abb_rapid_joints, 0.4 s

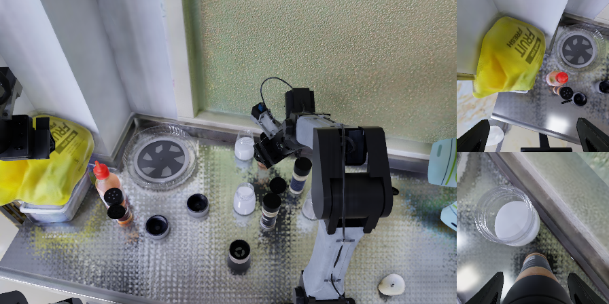R joints -4 104 64 -24 -19 -33, 413 -203 57, 43 29 -86, 55 -83 -1, 68. L joints 13 76 98 -84 6 12, 271 275 316, 48 1 -88, 0 -100 -1, 92. Camera -139 -46 805, 60 -6 -80, -10 -100 0
T_ROB_R: MoveAbsJ [-3.6,104.4,63.5,-23.8,-18.8,-32.7], vmax, fine, tool0;
T_ROB_R: g_MoveTo 67.8;
T_ROB_L: MoveAbsJ [13.2,75.9,97.5,-83.8,5.8,12.1], vmax, fine, tool0;
T_ROB_L: g_MoveTo 92.2;

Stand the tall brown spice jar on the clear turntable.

T_ROB_R: MoveAbsJ [-3.6,104.4,63.5,-23.8,-18.7,-32.5], vmax, fine, tool0;
T_ROB_R: g_MoveTo 28.0;
